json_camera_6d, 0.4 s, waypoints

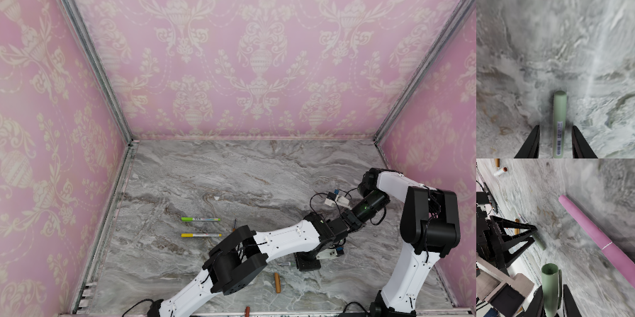R 329 250 867, -66 71 25, 54 22 81, 17. L 207 337 858, 1 62 78, 9 78 -62, 30. Camera 891, 2 -63 -78
{"right": {"position": [0.329, 0.250, 0.867], "rotation": [-0.518, -0.671, 0.531, 0.541, 0.224, 0.811], "gripper": 0.017}, "left": {"position": [0.207, 0.337, 0.858], "rotation": [0.996, -0.076, 0.053, 0.093, 0.781, -0.617], "gripper": 0.030}}

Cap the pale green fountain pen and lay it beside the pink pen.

{"right": {"position": [0.328, 0.250, 0.867], "rotation": [-0.518, -0.672, 0.530, 0.540, 0.224, 0.811], "gripper": 0.010}, "left": {"position": [0.203, 0.343, 0.862], "rotation": [0.996, -0.052, 0.069, 0.084, 0.778, -0.622], "gripper": 0.009}}
